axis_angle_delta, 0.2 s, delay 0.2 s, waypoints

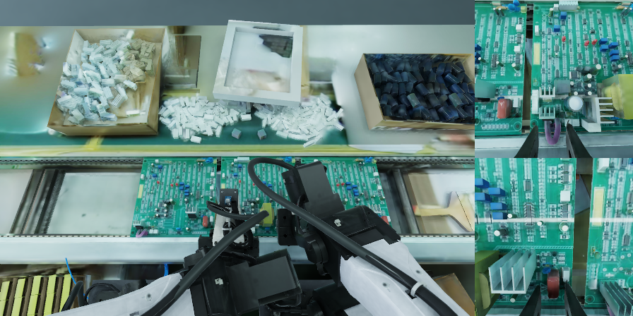R 162 -122 9, 27 0 -96, 1 -100 0, 20. L 143 12 31, 61 -3 -79, -2 -100 2, 24. Camera 51 -4 556, 43 0 -90, 0 -100 0

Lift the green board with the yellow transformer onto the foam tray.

right position: 0.0 0.0 0.0; rotation: 0.86 -0.49 0.11 0.7; gripper: 1.9
left position: -0.3 0.4 -0.4; rotation: 0.93 0.25 0.27 1.8; gripper: 2.3
